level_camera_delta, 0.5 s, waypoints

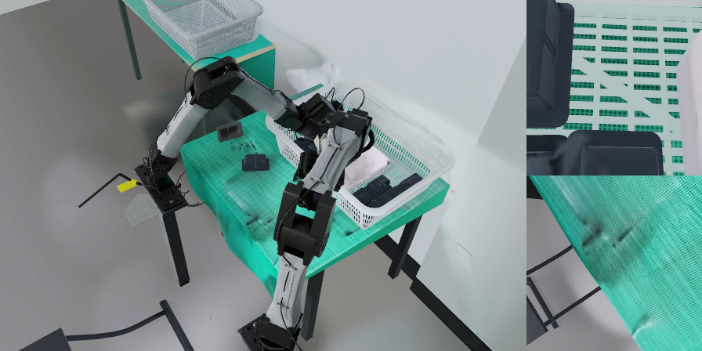R 110 903 790, -41 88 25, 90 43 -3, 62. L 211 1083 1126, 57 73 38, 60 -6 -80, 39. Camera 1124, 0 74 67, 100 0 0

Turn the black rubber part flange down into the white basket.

R495497500501497503501 L501499498500500500504
